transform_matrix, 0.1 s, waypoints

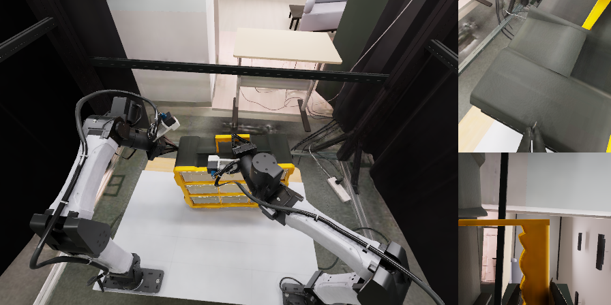R 355 -5 385, 90 44 1, -4 5 100, 21. L 349 196 327, 36 -67 -65, -86 -51 6, 0. Camera -86 -14 859, 63 4 -77, 9 -100 2
right matrix: -0.436 -0.036 0.899 0.355 0.898 0.049 0.437 -0.005 -0.060 0.998 0.011 0.385; gripper: 0.021
left matrix: 0.366 -0.859 0.358 0.349 -0.536 -0.509 -0.674 0.196 0.761 0.055 -0.647 0.327; gripper: 0.000

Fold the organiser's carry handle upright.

right matrix: -0.365 -0.023 0.931 0.358 0.931 0.011 0.365 -0.016 -0.019 1.000 0.017 0.389; gripper: 0.014
left matrix: 0.282 -0.862 0.421 0.339 -0.478 -0.507 -0.717 0.201 0.832 0.001 -0.555 0.364
